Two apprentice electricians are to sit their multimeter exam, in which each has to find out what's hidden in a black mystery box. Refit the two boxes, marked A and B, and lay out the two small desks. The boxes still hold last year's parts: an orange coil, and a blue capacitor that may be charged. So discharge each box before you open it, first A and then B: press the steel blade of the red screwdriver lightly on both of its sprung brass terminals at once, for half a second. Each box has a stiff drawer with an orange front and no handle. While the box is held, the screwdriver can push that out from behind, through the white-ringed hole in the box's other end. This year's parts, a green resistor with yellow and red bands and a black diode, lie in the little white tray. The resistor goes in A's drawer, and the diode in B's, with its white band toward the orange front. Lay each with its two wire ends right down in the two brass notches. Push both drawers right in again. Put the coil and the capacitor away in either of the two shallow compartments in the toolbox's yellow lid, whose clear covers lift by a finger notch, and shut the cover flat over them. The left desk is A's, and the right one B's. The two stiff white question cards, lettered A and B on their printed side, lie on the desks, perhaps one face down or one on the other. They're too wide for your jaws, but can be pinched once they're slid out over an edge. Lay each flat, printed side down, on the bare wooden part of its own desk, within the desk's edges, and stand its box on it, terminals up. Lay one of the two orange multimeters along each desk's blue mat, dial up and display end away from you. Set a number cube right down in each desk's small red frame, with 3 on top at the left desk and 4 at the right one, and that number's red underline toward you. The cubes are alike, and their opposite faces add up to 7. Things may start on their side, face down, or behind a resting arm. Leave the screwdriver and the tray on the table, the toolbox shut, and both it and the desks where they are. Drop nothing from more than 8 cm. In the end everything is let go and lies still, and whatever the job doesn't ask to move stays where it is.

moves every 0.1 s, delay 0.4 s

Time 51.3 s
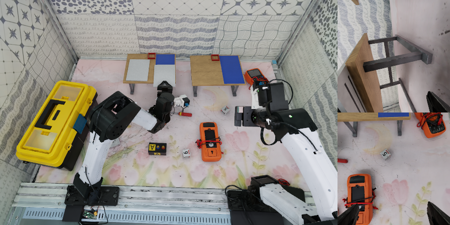C558 R572666349502582557600499498092 L494698407499523597491597477091

L502480500515500494500
L501477502512500493500
L501476504511500493500
L501480503509500493500
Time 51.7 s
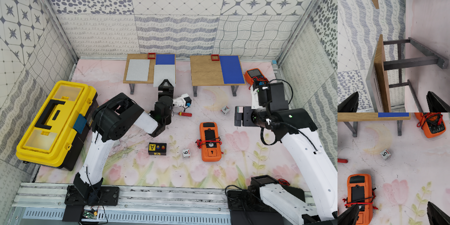C558 R572666349502582557600499498092 L496695405501511599493599489091

L501482503509500494500
L501484503508500494460
L501487503507500495460
L501490503505500496460
